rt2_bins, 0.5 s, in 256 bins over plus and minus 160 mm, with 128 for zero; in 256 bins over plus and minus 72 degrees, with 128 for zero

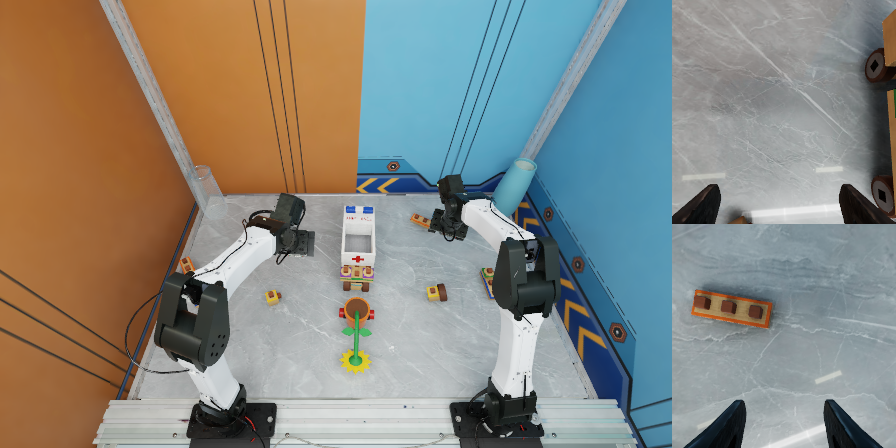R 500 -279 91, 40 -15 -90, -37 -93 -1, 56. L 413 184 136, 51 -4 -86, -7 -100 1, 84. Camera -135 58 871, 65 1 -76, 0 -100 -1

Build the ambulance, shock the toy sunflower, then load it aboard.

0 164 147 125 126 125 119 100 128 128 128 128 128 128 26
